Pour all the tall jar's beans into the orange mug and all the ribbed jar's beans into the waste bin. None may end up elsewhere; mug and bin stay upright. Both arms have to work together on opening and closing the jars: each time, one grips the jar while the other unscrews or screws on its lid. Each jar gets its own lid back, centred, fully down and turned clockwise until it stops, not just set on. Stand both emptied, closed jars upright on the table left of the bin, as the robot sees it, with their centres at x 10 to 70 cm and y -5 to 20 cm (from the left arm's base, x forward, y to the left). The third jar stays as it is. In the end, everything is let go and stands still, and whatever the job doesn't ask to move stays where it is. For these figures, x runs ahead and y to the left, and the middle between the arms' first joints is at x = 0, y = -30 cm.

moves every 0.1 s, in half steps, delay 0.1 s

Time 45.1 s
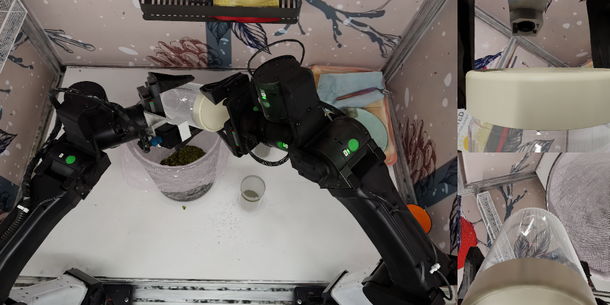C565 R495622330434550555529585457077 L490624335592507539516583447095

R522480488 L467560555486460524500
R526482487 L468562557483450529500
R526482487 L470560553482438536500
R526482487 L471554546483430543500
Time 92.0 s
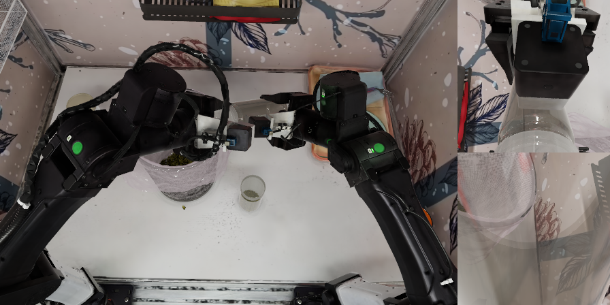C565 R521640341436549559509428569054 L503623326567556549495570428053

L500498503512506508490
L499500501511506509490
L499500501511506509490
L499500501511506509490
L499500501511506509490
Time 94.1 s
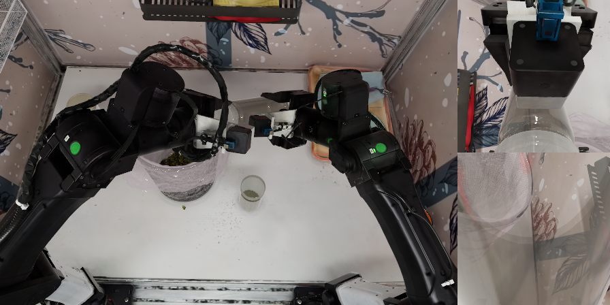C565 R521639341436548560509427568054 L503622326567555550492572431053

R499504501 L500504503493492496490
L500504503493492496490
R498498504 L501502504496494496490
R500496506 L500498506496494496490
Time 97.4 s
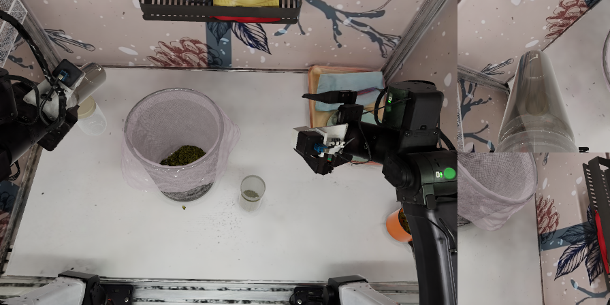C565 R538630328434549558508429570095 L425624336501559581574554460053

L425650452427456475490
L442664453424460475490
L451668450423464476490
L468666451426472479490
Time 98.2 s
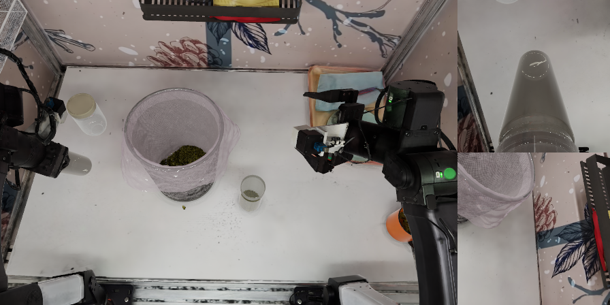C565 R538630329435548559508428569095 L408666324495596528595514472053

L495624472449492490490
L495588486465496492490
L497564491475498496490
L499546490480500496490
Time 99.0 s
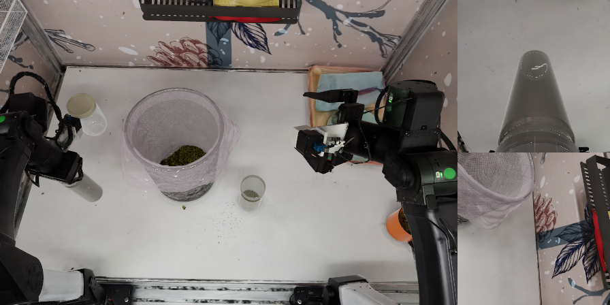C565 R538629328435548558508428569095 L407685324499600507597503475053

L501524475482502498490
L501524475482502498490
L501524472482502498490
L501520475485502498490
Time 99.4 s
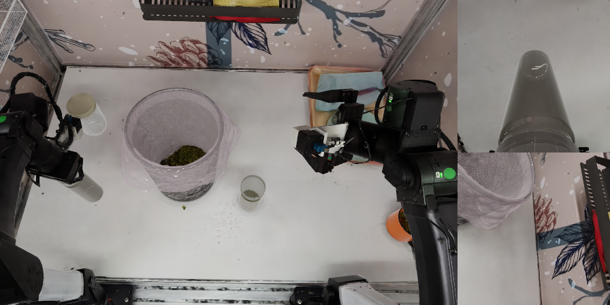C565 R538629328435548558508428569095 L407686324499600506597502475053

L501516475485502498490
L502516476486502499490
L502516476486502499490
L502516476486502499490
L502516476486502499490
L502516476486502499490
L502516476486502499490
L502516476486502499490
L502516476486502499490
L502516476486502499490
L502516476486502499540
L502516476486502499540
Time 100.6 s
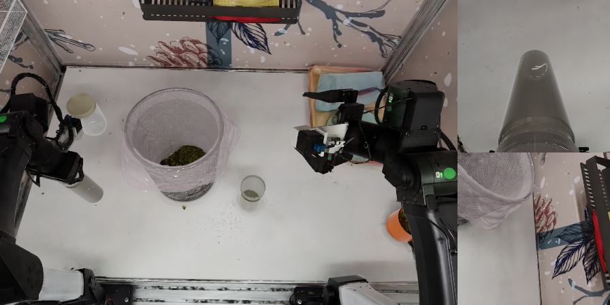C565 R538629328435548558508428569095 L407686324500600505597502475055

L501516477486502499538
L499504490494502500506
L497494500
L497494503
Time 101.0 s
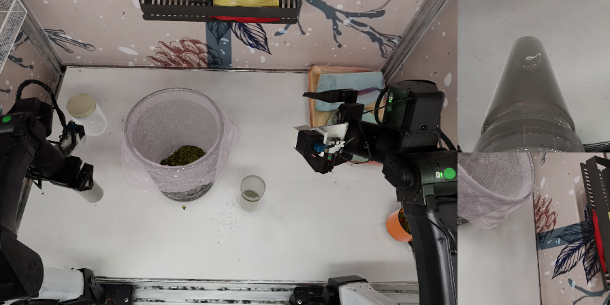C565 R538629328435548558508428569095 L407689321501600498597499475095

L497494503
L497494503
L497484503
L498474504507498502500
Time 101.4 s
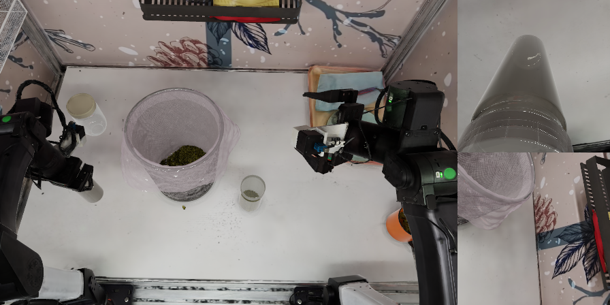C565 R538629328435548558508428569095 L407689321501600498597499474095

L499448501517498503500
L497426500527498505500
L497404491546498509500
L498394486559498511500
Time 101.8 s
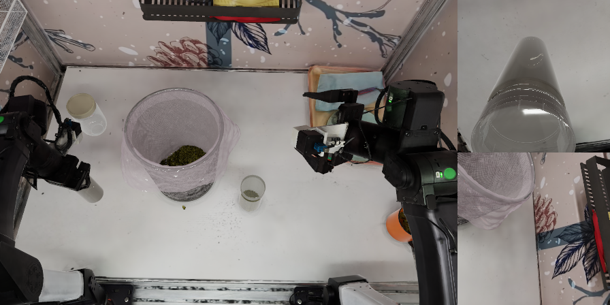C565 R538629328435548558508428569095 L407683321499600505597502475095

L498402486559498511500
L497420491555500509500
L497444503542500507500
L498458510535500506500
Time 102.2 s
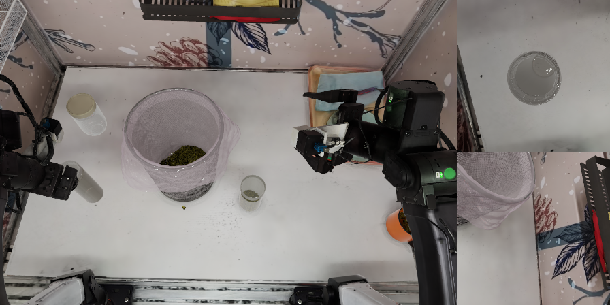C565 R538629328435548558508428569095 L407667315493594533597514478095

L499472517525500504500
L499484520518500502500
L499492520513500502500
L499494520511500500500
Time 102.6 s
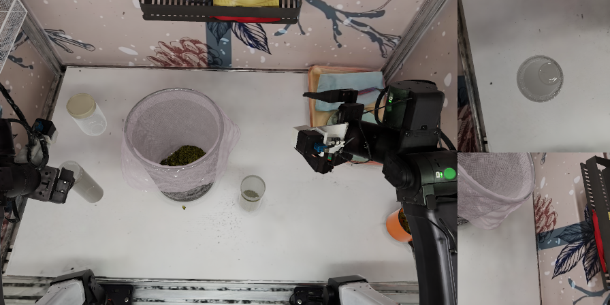C565 R538629328435548558508428569095 L407664315492591541596518480095

L499492517510500499500
L499492517511500500500
L499492514508500500500
L501494510506500500500
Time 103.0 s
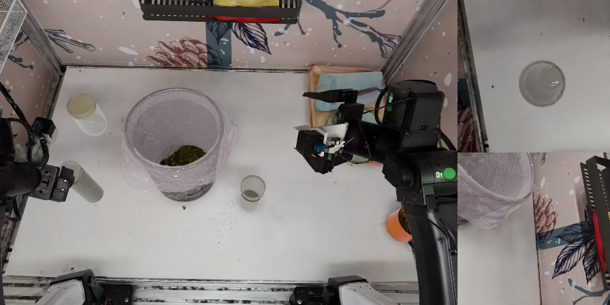C565 R538629328435548558508428569095 L406664316491590543596519480095

L503496506
L503496503
hold
hold
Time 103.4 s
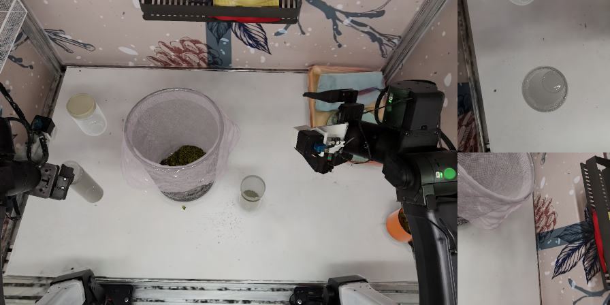C565 R538629328435548558508428569095 L406663317491589544596520481095

hold
hold
hold
hold
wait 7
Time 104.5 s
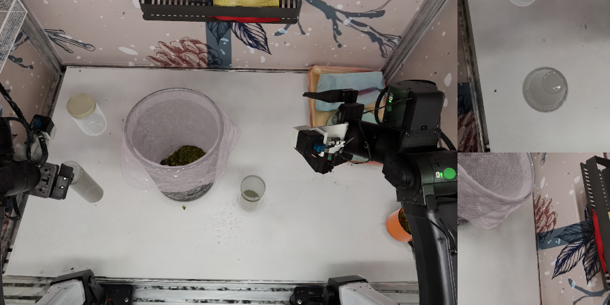C565 R538629328435548558508428569095 L406663317491589545596520481095

done
